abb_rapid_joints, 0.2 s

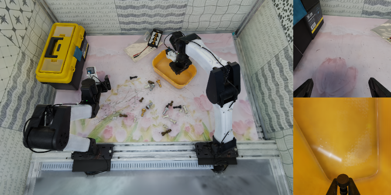R joints 21 130 112 -71 1 -11, 413 -146 63, -1 -1 -100, 53 -85 1, 15. L joints -6 89 21 43 -11 -3, 378 293 76, 89 7 -44, 8 -100 0, 84. Camera -36 24 838, 36 1 -93, -1 -100 -2
T_ROB_R: MoveAbsJ [20.9,129.6,111.7,-71.4,0.9,-10.9], vmax, fine, tool0;
T_ROB_R: g_MoveTo 14.6;
T_ROB_L: MoveAbsJ [-6.2,89.4,20.5,43.1,-10.6,-3.3], vmax, fine, tool0;
T_ROB_L: g_MoveTo 84.2;

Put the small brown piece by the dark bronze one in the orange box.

T_ROB_R: MoveAbsJ [20.0,130.6,109.9,-68.5,0.8,-12.2], vmax, fine, tool0;
T_ROB_R: g_MoveTo 0.0;
